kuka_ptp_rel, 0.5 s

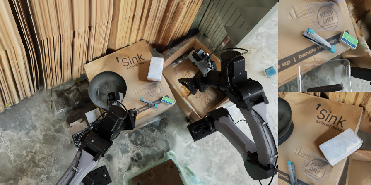R joints -4 42 57 -59 -26 -14, 213 -245 458, 66 41 -63, 42 -90 -14, 92. L joints -57 71 54 -32 6 -44, 175 14 369, 27 -60 -76, -35 -79 50, 37. Camera 34 40 1243, 23 -10 -97, -42 -91 0

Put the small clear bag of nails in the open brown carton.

R: PTP_REL {A1 14.60, A2 -11.15, A3 -18.88, A4 23.64, A5 -0.91, A6 7.21}
L: PTP_REL {A1 14.03, A2 -0.37, A3 -9.52, A4 19.89, A5 21.98, A6 -6.91}
L: GRIP(0.0)
